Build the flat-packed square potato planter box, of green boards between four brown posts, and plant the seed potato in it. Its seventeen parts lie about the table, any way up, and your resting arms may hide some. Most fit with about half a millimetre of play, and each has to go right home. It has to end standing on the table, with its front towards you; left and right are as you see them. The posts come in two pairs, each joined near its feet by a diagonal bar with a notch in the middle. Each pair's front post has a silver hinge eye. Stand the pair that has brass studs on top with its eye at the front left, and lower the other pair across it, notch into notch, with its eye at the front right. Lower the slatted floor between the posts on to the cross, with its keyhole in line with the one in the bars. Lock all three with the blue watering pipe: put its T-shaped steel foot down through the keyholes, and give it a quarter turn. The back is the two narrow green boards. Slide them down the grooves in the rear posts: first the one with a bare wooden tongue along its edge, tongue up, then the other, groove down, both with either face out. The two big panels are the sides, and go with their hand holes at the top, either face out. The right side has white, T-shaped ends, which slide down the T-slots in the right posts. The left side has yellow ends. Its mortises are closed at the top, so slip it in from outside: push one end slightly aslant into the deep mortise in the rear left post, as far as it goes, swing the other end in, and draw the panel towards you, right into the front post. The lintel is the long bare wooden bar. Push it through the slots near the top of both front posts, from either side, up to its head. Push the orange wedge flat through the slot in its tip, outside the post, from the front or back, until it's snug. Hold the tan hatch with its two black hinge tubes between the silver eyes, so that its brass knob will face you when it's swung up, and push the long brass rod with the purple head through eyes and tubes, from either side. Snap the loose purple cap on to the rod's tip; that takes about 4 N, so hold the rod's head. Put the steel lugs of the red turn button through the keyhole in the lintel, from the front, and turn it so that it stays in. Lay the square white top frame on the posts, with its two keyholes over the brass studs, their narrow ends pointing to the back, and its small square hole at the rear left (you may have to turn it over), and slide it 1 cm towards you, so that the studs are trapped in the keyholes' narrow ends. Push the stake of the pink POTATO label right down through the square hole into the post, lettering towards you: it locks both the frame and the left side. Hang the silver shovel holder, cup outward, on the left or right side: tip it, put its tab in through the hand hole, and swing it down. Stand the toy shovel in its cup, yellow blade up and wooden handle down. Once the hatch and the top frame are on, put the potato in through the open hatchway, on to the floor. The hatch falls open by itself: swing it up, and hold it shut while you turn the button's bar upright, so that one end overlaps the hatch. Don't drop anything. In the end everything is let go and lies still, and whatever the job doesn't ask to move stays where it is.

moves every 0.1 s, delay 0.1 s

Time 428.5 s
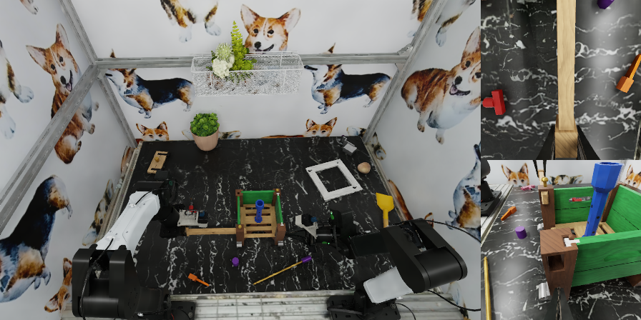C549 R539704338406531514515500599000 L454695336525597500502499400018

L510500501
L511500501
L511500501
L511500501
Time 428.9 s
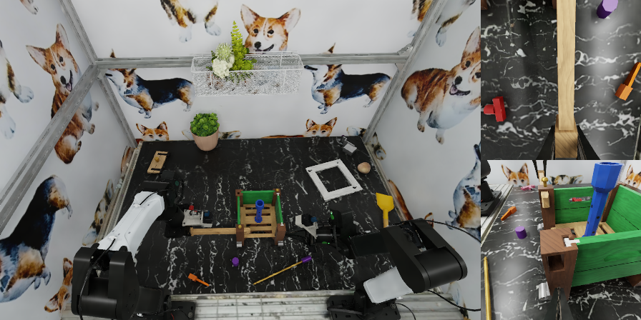C549 R539704338406531514515500599000 L458695336526597499502499400018

L510500501
L510500501
L510500502
L511500502
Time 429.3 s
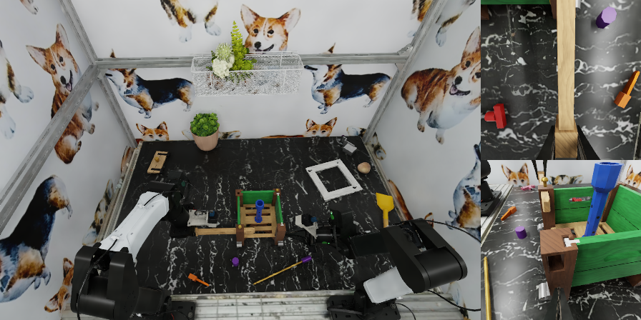C549 R539704338406531514515500599000 L461695336526597500502499400018

L511500502
L511500502
L510500502
L510500503
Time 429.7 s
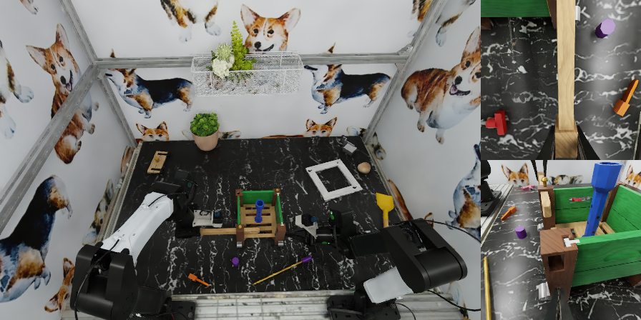C549 R539704338406531514515500599000 L465695336526596500503499400018

L510500503
L511500503
L511500504
L511500504
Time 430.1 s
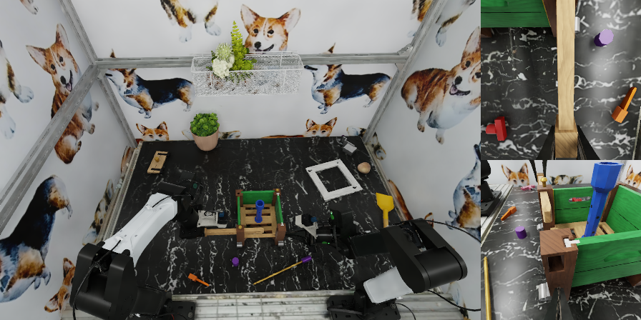C549 R539704338406531514515500599000 L469695335526596500503499400018

L511500505
L511500505
L512500505
L512499505
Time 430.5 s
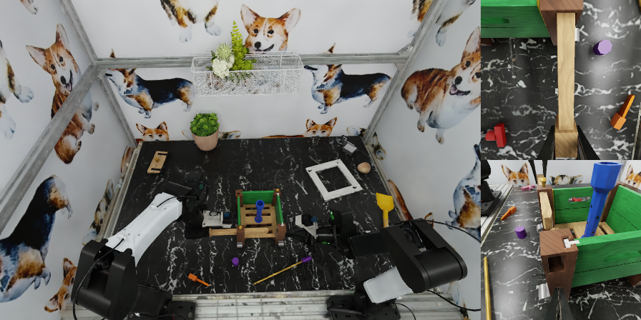C549 R539704338406531514515500599000 L473695335527596500504499400018

L511499505
L510499506
L508500506
L508500506
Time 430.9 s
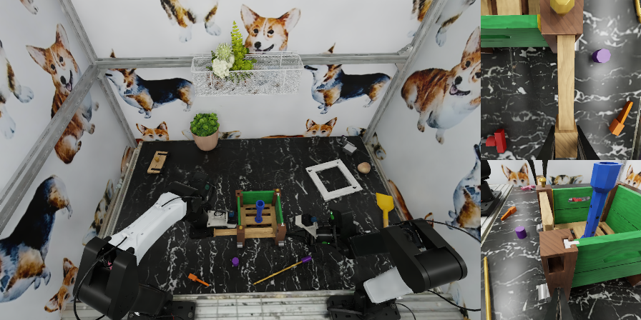C549 R539704338406531514515500599000 L476695335526596500504499400018

L509500506
L508499506
L507500506
L504500506
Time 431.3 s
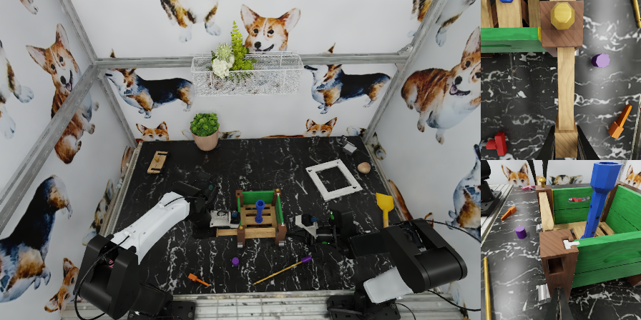C549 R539704338406531514515500599000 L478695335526597499504498400018

L504500507
L504500507
L504500507
L503500506
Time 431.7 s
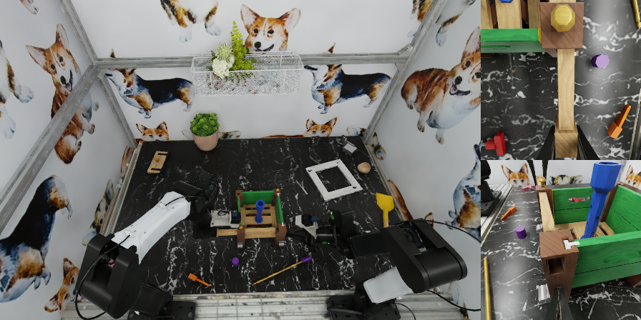C549 R539704338406531514515500599000 L478695335525597499504498400018

L503500505
L503499504
L503499504
L503499504
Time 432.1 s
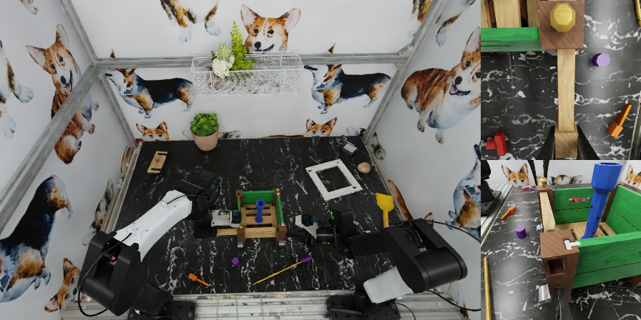C549 R539704338406531514515500599000 L478695336524597498504497400018

L503499504
L503499503
L503499503
L503499503
L502499503
L502499503
L502499503
L502499502
L501499501
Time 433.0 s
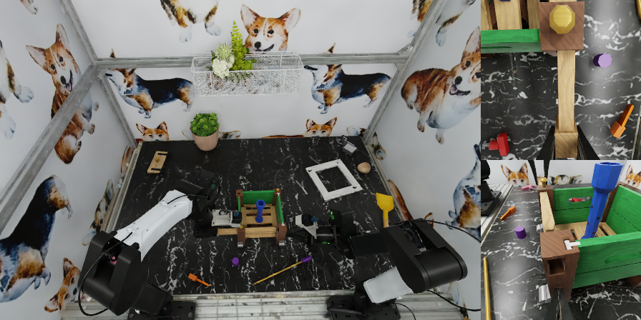C549 R539704338406531514515500599000 L478695336524597499502499400018

hold
hold
L498499499
L498499498
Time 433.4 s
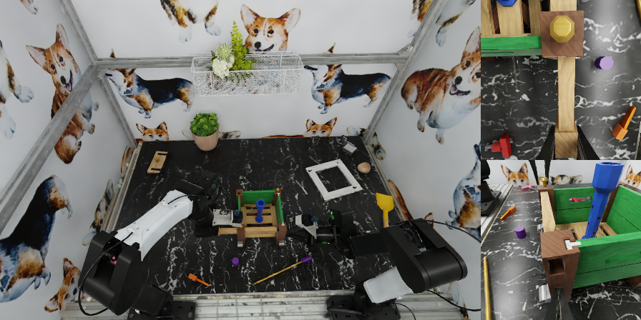C549 R539704338406531514515500599000 L479695337525597500502499400018

L498499498
L498499498
L498499498
L501499498
L504499498499498502500
L507499499
L509499500
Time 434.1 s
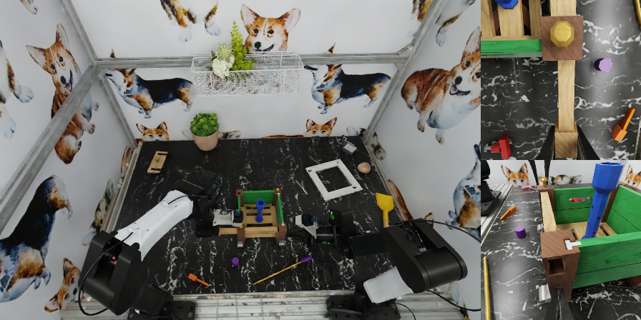C549 R539704338406531514515500599000 L480695337526597500503499400018

L509500500
L509501500
L510501501
L511501501
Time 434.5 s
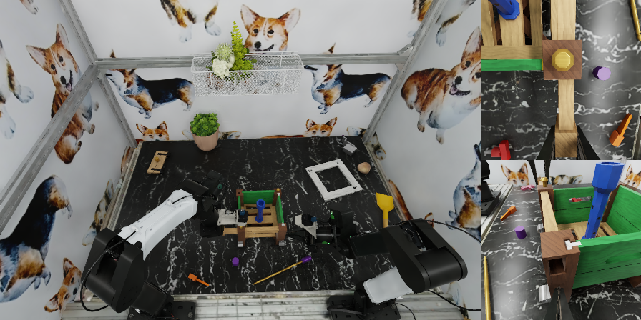C549 R539704338406531514515500599000 L484695336526597500503499400018

L510501501
L509501501
L510501501
L510501501
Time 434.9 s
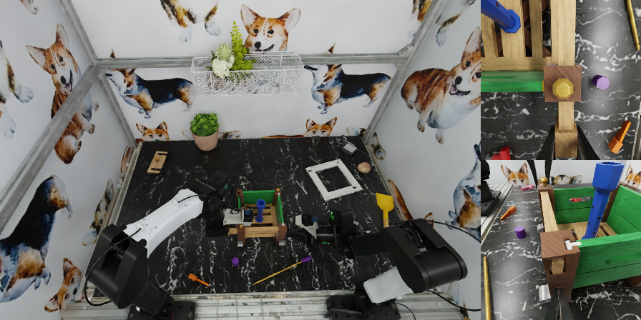C549 R539704338406531514515500599000 L488695337526597499503498400018

L506501501
L505501501
L505501501
L506501501
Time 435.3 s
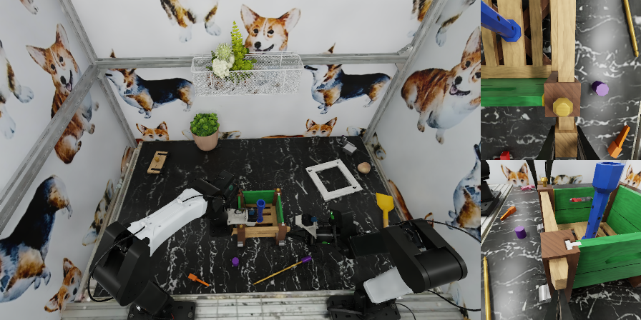C549 R539704338406531514515500599000 L491695337526597499503498400018

L506501501
L506501501
L506501501
L504501501
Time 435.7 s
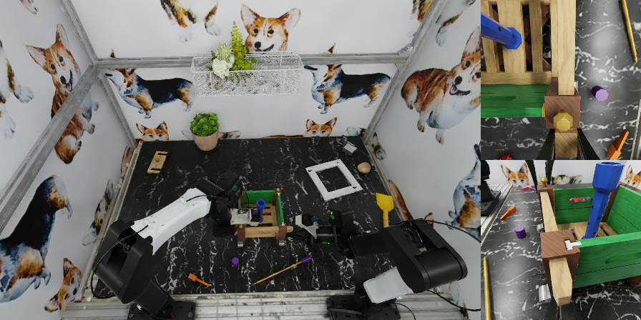C549 R539704338406531514515500599000 L493695337526597499504498400018

L501501501
hold
hold
hold
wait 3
